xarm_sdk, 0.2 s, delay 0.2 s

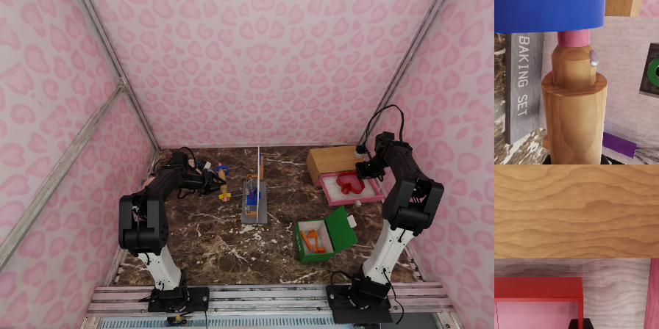R 431 -429 114, 23 3 -97, 9 -100 -1, 3. L 372 167 161, 17 -87 -46, 11 -45 89, 28. Camera -114 59 873, 64 1 -77, -1 -100 -2
right.set_servo_cartesian([431.0, -429.0, 113.9, -179.5, -13.6, 5.1])
right.set_gripper_position(24)
left.set_servo_cartesian([372.2, 167.2, 161.0, 117.5, 1.0, 11.6])
left.set_gripper_position(256)

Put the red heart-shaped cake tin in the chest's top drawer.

right.set_servo_cartesian([430.6, -429.9, 92.6, -179.9, -13.3, 5.3])
right.set_gripper_position(0)
left.set_servo_cartesian([372.1, 167.1, 161.3, 117.5, 1.0, 11.6])
left.set_gripper_position(212)
